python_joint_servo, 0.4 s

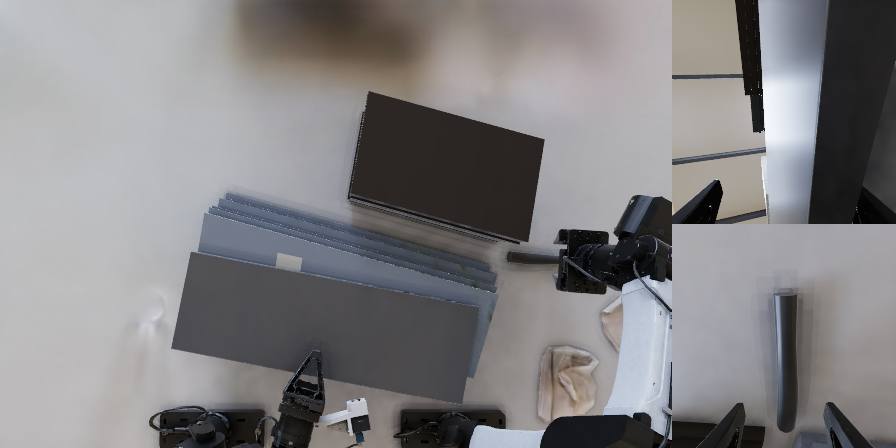R joints -29 115 89 -64 0 65, 328 -414 60, 0 0 -100, -100 7 0, 58. L joints -87 60 10 16 -67 57, 168 29 120, 94 -27 -22, -21 4 -98, 89. Camera 364 -6 849, 4 0 -100, 0 -100 0
right.servo_j([-0.508, 2.003, 1.551, -1.122, 0.003, 1.127])
right.gripper.move(0.058)
left.servo_j([-1.510, 1.043, 0.182, 0.273, -1.170, 0.994])
left.gripper.move(0.089)

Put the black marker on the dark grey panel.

right.servo_j([-0.494, 2.022, 1.418, -0.967, -0.001, 1.128])
right.gripper.move(0.050)
left.servo_j([-1.722, 1.041, 0.172, 0.276, -1.186, 0.995])
